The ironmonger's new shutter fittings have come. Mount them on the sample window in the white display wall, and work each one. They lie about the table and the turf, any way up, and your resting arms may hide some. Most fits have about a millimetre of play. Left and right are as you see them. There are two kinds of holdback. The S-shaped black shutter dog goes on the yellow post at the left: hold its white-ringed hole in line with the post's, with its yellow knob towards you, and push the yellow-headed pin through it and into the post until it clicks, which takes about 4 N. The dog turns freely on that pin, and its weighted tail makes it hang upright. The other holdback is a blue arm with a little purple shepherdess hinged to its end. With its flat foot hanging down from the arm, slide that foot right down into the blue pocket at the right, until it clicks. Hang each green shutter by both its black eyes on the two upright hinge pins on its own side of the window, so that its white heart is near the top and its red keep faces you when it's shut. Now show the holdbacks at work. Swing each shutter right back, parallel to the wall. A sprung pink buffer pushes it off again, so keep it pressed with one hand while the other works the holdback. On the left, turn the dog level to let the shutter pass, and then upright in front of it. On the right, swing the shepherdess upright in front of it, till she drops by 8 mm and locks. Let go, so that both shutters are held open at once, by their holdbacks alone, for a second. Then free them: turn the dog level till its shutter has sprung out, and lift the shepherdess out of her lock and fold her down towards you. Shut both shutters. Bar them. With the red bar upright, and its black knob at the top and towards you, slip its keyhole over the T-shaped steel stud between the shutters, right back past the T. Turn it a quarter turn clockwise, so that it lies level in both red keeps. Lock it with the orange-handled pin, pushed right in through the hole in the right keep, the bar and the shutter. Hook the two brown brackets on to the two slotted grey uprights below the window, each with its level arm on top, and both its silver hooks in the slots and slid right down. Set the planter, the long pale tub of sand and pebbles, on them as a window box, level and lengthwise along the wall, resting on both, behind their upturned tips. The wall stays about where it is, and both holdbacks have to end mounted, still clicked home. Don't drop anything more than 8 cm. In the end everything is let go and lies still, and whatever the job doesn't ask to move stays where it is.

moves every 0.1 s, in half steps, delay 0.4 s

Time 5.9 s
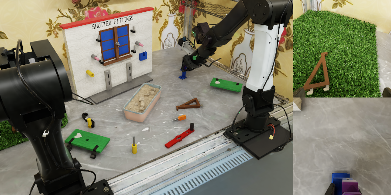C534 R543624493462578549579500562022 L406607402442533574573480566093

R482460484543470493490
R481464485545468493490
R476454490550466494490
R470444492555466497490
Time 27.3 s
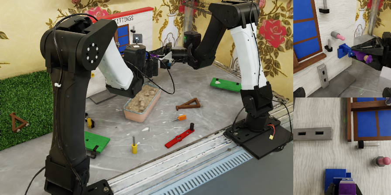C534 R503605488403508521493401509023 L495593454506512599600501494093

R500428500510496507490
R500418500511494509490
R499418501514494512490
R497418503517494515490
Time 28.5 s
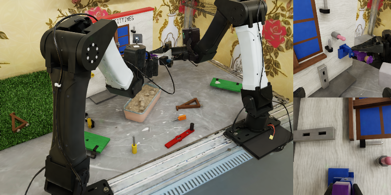C534 R503605487404518523487403518023 L495593454506512599600501494093

R497418506522492518490
R497418506522492518490
R497418506522492518490
R497420506522492518490
R497420506522492518490
R496422504522494518490
R496422504522494518490
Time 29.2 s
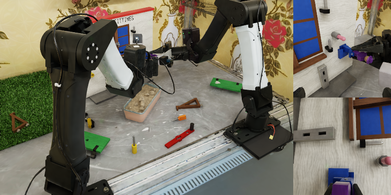C534 R503605487404518523486403518023 L495593454506512599600501494093

R496422504522494518490
R496422504522494518490
R496422504522494518490
R496422504522494518490
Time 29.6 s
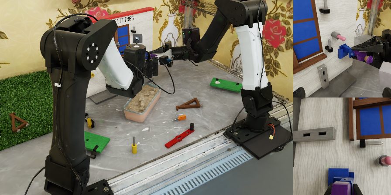C534 R503605487404518523486403519023 L495593454506512599600501494093

R496422504522494518490
R496424504522494518490
R496424504522494518490
R496426504522494518490
R496426504522494518490
R496426504522494518490
R496426504524494516490
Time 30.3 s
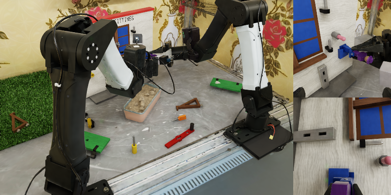C534 R503605487404519522486403520023 L495593454506512599600501494093

R496426504525494518490
R496426504525494518490
R496426504525496518490
R496426504525496518490
R500500500500500500490
hold
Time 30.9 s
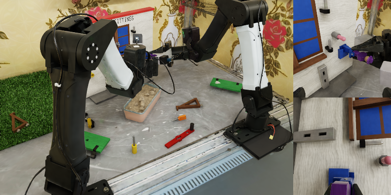C534 R503605487404519522486403520023 L495593454506512599600501494093

R500508500
R500506500
R500506500
R500504500
R500502500
R500500500500500500490
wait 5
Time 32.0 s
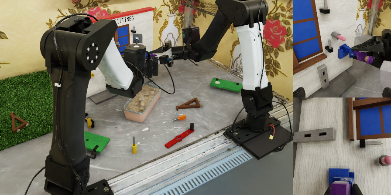C534 R503605487404519522485403521023 L495593454506512599600501494093

R500500500501500501523
R500500500501500501523
R500500500503500500519
R499522499506500494500
R496522498510500493500
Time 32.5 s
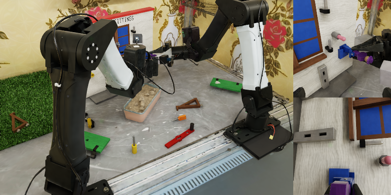C534 R503604487404519522486404522025 L495593454506512599600501494093

R496522498511500495500
R517538498509504489500
R537536495509504489500
R555532489509504489500
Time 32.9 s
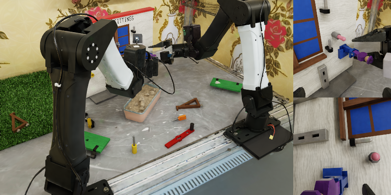C534 R504600487404516521489404525046 L495593454506512599600501494093

R571530485510504490500
R577530488512506489500
R571590482493508479500
R537692478458506465460
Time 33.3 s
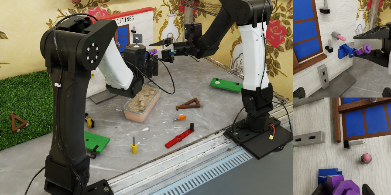C534 R505599486403516519489404526046 L495593454506512599600501494093

R514742486439508459460
R503740494434510460476
R501734499434512460500
R501732501434514460500
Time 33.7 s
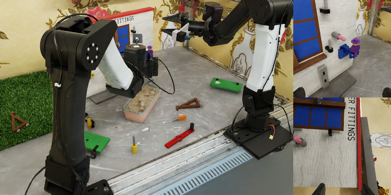C534 R517570486402495520504400492035 L495593454506512599600501494093

R500732503434516460500
R501732504434516460500
R501732504434516460500
R501732504434516460500
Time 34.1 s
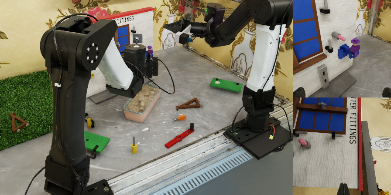C534 R518572484402495517503400491000 L495593454506512599600501494093

R501732504434516460500
R501732504434516460500
R501724504434514463500
R504702507439514465500
R500500500500500500500
R500500500500500500500
R500508503
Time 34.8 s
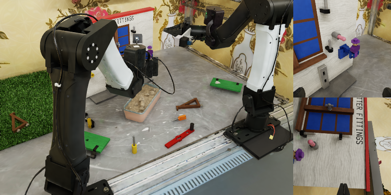C534 R518578484402499519500400495000 L495593454506512599600501494093

R496558510478502491500
R494592517465504486500
R494598520462506484500
R495576518471506487500
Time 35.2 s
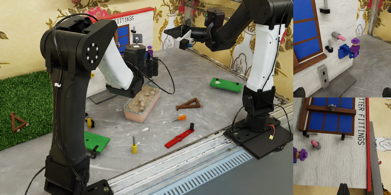C534 R519574483402496518502401488000 L495593454506512599600501494093

R498534510486504494500
R500512506494502497500
R498520507490502496500
R495546518479504492500
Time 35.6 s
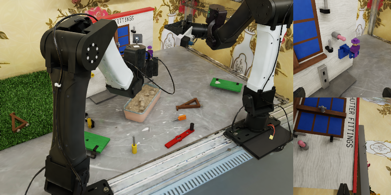C534 R519571481402493516505402483000 L495593454506512599600501494093

R494572528469506488500
R492584532465506486500
R492586535462508486500
R492586535462508486500
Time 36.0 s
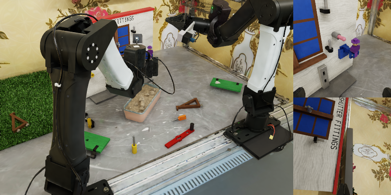C534 R520563478402486513509405471000 L495593454506512599600501494093

R492588535461508485500
R492588538461508485500
R492588538461508485500
R492588538461508485500
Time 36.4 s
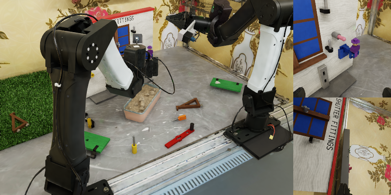C534 R520561477402485512510406469000 L495593454506512599600501494093

R492588538461508485500
R492588538461508485500
R492586535462508486500
R492578532465508486500
R495560524471508489500
R497548517478506491500
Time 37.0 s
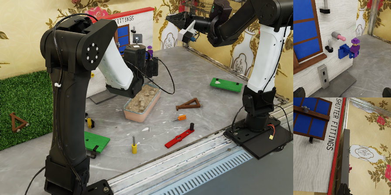C534 R520562478402486512510405470000 L495593454506512599600501494093

R498546516478504491500
R497544514478504491500
R497544514478504491500
R497544514478504491500
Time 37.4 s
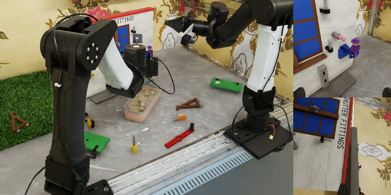C534 R519567480402489514507403476000 L495593454506512599600501494093

R497544514479504492500
R498542513479504492500
R498542513479504492500
R498542513479504492500
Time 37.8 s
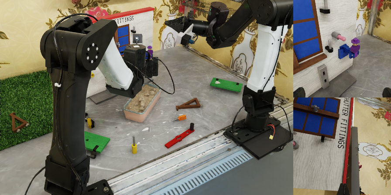C534 R519567480402489514507403476000 L495593454506512599600501494093

R498542513479504492500
R498542513479504492500
R497542511479504492500
R497536508482502492500
R498528504486500494500
R499522501490500496500
R499518501492500497500
R499518501492500497500
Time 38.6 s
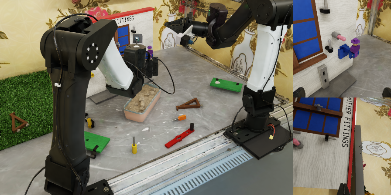C534 R519569481402491516505402480000 L495593454506512599600501494093

R499518501492500497500
R499516499492500497500
R499516499492500497500
R499516499492500497500
R499516499492498497500
R499516499492498497500
R499514499493498498500
R499514499494498497500
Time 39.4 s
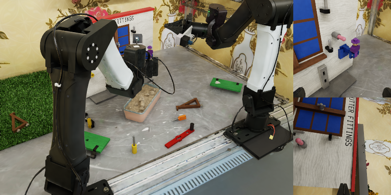C534 R519570482402492517505402481000 L495593454506512599600501494093

R500512497494498497500
R499510496494498497500
R499510496
R499508496
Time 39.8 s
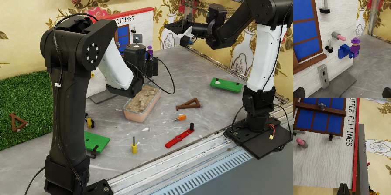C534 R519571482402493517504402482000 L495593454506512599600501494093

R499508496
R499508496
R497512494483506502540
R494518494470512506540
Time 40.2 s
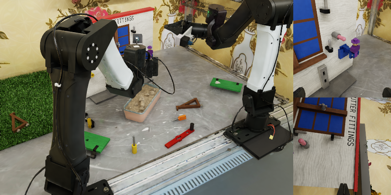C534 R519571482402493517504401483000 L495593454506512599600501494093

R494524494459518509528
R492518491456520512500
R493508493456522515500
R496500493456524517500
R497498494457526519500
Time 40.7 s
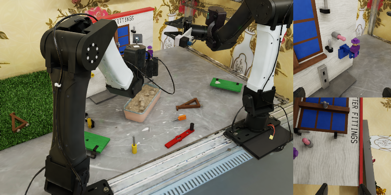C534 R519574483403494522504400491040 L495593454506512599600501494093

R497500494456526517500
R497502497456526517500
R499504499454526519500
R501512499453526517500
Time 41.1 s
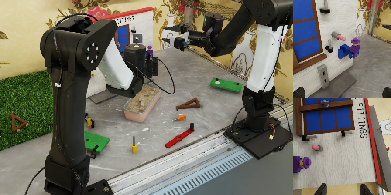C534 R517579481406497535509402515042 L495593454506512599600501494093

R501518499449526516500
R502518496449526516500
R502516496449526516500
R502520496450526514500
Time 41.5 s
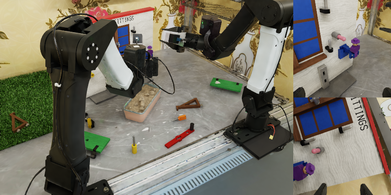C534 R515580481411498545518406531042 L495593454506512599600501494093

R502524496450528514500
R502526496449528516500
R503524494449526516500
R504520496450526517500
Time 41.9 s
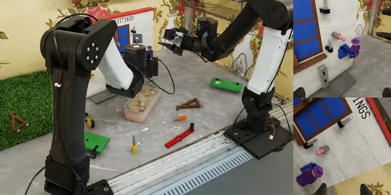C534 R514582481417504556528417548042 L495593454506512599600501494093

R503516497452526516500
R497510497453526517500
R496504498454528519500
R496500498456528520500
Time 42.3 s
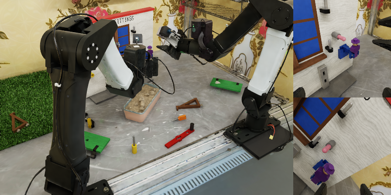C534 R513587480424514564539432562042 L495593454506512599600501494093

R497500497456528520500
R496502496453526520500
R496502496453526520500
R494502494453526520500
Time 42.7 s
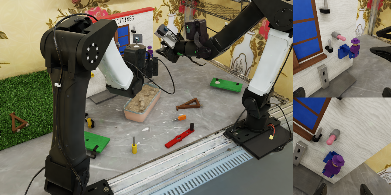C534 R513592480433528569552452570042 L495593454506512599600501494093

R495506491454526519500
R493510493454526519500
R493514493453526517500
R489514500461520515500
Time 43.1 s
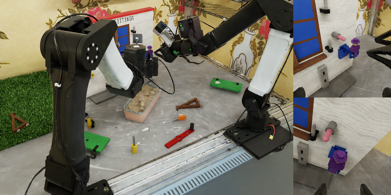C534 R512595480439538570563469571042 L495593454506512599600501494093

R486514502471514511500
R484512504480510508500
R483506505486506505500
R480498508489504505500
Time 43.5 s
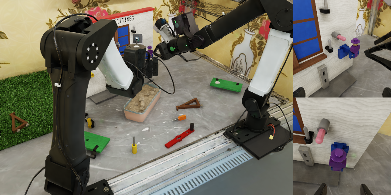C534 R512596480445548568573488567042 L495593454506512599600501494093

R479492507491504505500
R482492504494502506500
R486494500497500506500
R489492497
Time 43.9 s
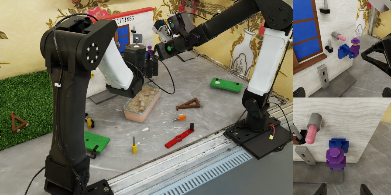C534 R511599481448554566577497563042 L495593454506512599600501494093

R489492497
R490490498
R489492497
R489492497
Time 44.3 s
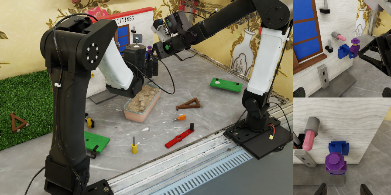C534 R509599482449555566578499562042 L495593454506512599600501494093

R489490497
R489490497
R490490498
R489492497
R489490497
R489490497
R489492497
R489492497
R489490497
R489492497
R489492497
R489492497
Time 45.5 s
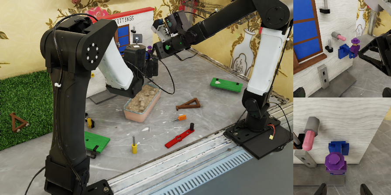C534 R509599482449555566579499562042 L495593454506512599600501494093

R489492497
R489492497
R490490498
R492492500
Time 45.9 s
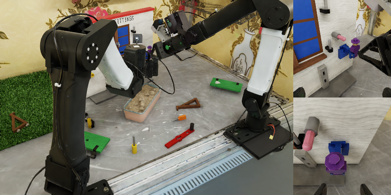C534 R509599482449555566579499562042 L495593454506512599600501494093

R493492501
R494494500
R494494500
R494492500
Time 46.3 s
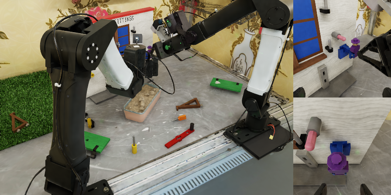C534 R509599482448555565578500562042 L495593454506512599600501494093

R494492500
R494492500
R494492500
R494494500
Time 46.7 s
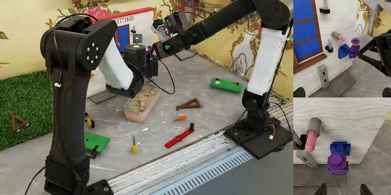C534 R509599482448555565578500562042 L495593454506512599600501494093

R494494500
R496496498
R496496498
R497496500
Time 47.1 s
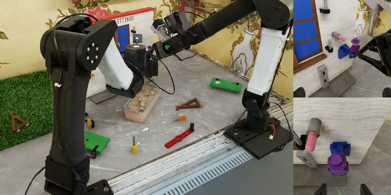C534 R509599482448555566578500562042 L495593454506512599600501494093

R491496508499498501494
R487498515499500501494
R487500518
R494506514
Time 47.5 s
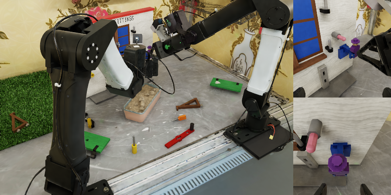C534 R509598482448555565578500562042 L495593454506512599600501494093

R497506511
R493502513
R490502512
R490504512
